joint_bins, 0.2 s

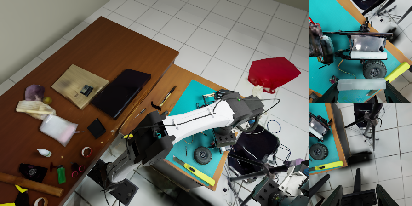R joints -16 69 76 -81 -1 -5, 221 -251 226, 28 -5 -96, -20 -98 0, 54. L joints -36 125 117 -77 3 12, 357 -78 126, 5 -11 -99, -74 -67 3, 70. Camera 45 13 784, 40 26 -88, 54 -84 0

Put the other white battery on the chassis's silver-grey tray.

128 128 128 128 128 128 149 124 145 153 122 128 127 175
